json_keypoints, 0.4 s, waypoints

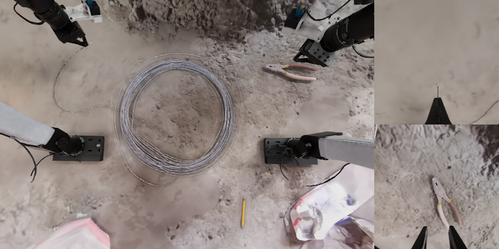R 283 -350 152, 19 4 -98, 84 -52 14, 29. L 360 350 91, -4 0 -100, -82 -57 3, 1. Camera 40 -25 559, 8 2 -100, 1 -100 -2
{"right": {"points": [261.0, -354.6, 269.4, 262.9, -337.4, 148.2, 304.1, -363.0, 155.1]}, "left": {"points": [365.7, 350.1, 210.8, 351.9, 344.4, 91.3, 369.0, 356.4, 90.5]}}

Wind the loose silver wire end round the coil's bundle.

{"right": {"points": [261.1, -354.5, 269.5, 262.7, -337.1, 148.2, 304.4, -363.1, 155.2]}, "left": {"points": [341.4, 288.8, 210.3, 330.5, 285.8, 90.4, 348.8, 293.9, 90.2]}}
